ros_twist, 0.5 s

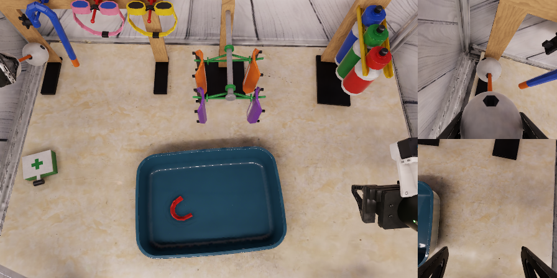R 252 -329 218, 52 6 -85, 10 -100 -1, 87. L 529 492 192, 77 2 -64, 18 -96 19, 62. Camera 154 -4 754, 34 1 -94, 2 -100 0

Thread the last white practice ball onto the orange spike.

right_twist: {linear: {x: 0.000, y: 0.000, z: 0.000}, angular: {x: 0.00, y: 0.00, z: 0.00}}
right_gripper: {position: 0.088}
left_twist: {linear: {x: 0.052, y: 0.001, z: -0.044}, angular: {x: 0.00, y: 0.00, z: 0.00}}
left_gripper: {position: 0.048}
